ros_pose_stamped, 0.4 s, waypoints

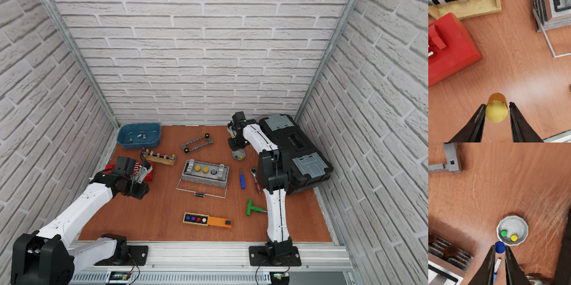R 494 -178 89, 27 10 -96, 37 -93 1, 15. L 244 254 106, 34 -13 -93, -41 -91 -3, 30. Camera -123 -59 886, 64 0 -77, 0 -100 1
right_pose: {position: {x: 0.4943, y: -0.1777, z: 0.0893}, orientation: {x: -0.971, y: -0.189, z: -0.145, w: 0.023}}
right_gripper: {position: 0.0153}
left_pose: {position: {x: 0.2444, y: 0.2535, z: 0.1063}, orientation: {x: 0.959, y: -0.211, z: 0.185, w: 0.026}}
left_gripper: {position: 0.0299}

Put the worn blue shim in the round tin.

right_pose: {position: {x: 0.5215, y: -0.2031, z: 0.0712}, orientation: {x: -0.983, y: -0.101, z: -0.151, w: 0.011}}
right_gripper: {position: 0.0115}
left_pose: {position: {x: 0.2398, y: 0.2527, z: 0.0917}, orientation: {x: 0.963, y: -0.212, z: 0.161, w: 0.032}}
left_gripper: {position: 0.0186}
